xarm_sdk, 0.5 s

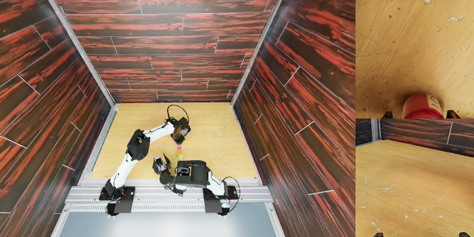R 195 65 85, 92 38 -7, 39 -91 12, 62. L 347 -63 20, 8 -13 -99, -83 -56 1, 46. Camera -112 -56 884, 62 0 -79, 0 -100 0
right.set_servo_cartesian([195.4, 64.8, 84.7, 119.2, -82.3, 83.7])
right.set_gripper_position(579)
left.set_servo_cartesian([347.4, -63.4, 20.1, 179.4, -8.5, -55.7])
left.set_gripper_position(431)

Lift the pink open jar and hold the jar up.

right.set_gripper_position(582)
left.set_servo_cartesian([347.8, -64.8, 21.4, 179.4, -8.5, -55.7])
left.set_gripper_position(263)
